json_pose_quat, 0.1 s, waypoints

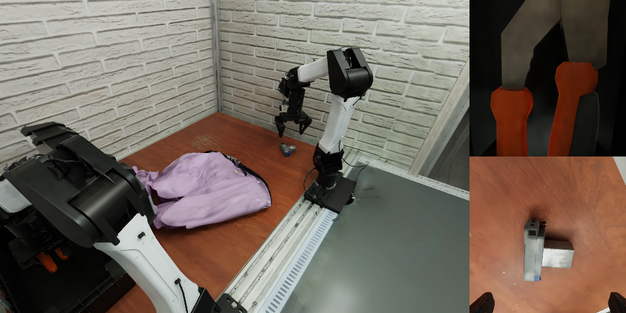R 217 -442 94, 1 -2 -100, -60 -80 1, 90. L 415 413 67, 26 -4 -97, 4 -100 5, 65. Camera -159 406 606, 51 -63 -58, -78 -63 0
{"right": {"position": [0.217, -0.442, 0.094], "rotation": [0.009, 0.949, -0.315, 0.008], "gripper": 0.090}, "left": {"position": [0.415, 0.413, 0.067], "rotation": [0.023, 0.991, 0.022, 0.130], "gripper": 0.065}}

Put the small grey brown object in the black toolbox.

{"right": {"position": [0.214, -0.437, 0.078], "rotation": [-0.004, 0.949, -0.316, -0.006], "gripper": 0.091}, "left": {"position": [0.415, 0.414, 0.054], "rotation": [0.023, 0.991, 0.022, 0.128], "gripper": 0.025}}
